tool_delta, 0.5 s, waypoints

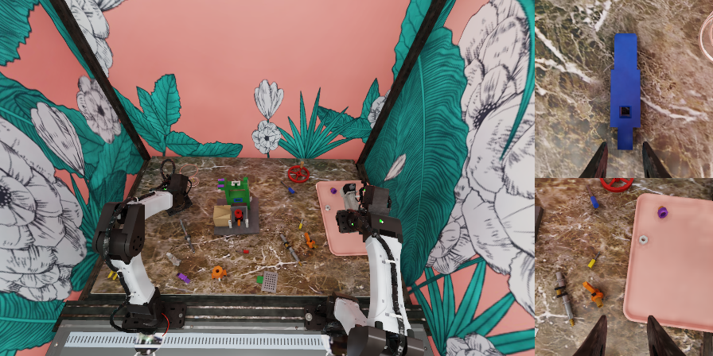R 269 688 386, -10 81 57, 99 1 16, 35. L -381 886 548, -29 87 40, 81 0 58, 33. Camera 910, 1 78 63, 100 -2 0

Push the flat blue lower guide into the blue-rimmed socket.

R500500500500500500499 L499503508499500501501
